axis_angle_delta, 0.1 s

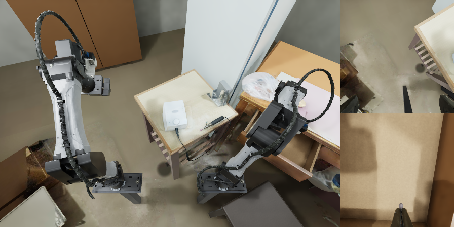R 209 -466 113, -16 -21 -97, -82 57 1, 3. L 274 283 308, 48 3 -88, 2 -100 -3, 93. Camera -171 6 835, 54 -1 -84, 0 -100 1

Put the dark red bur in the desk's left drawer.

right position: -0.6 -2.3 -3.4; rotation: -0.56 0.15 -0.82 2.5; gripper: 0.0
left position: 0.0 0.0 0.0; gripper: 9.3
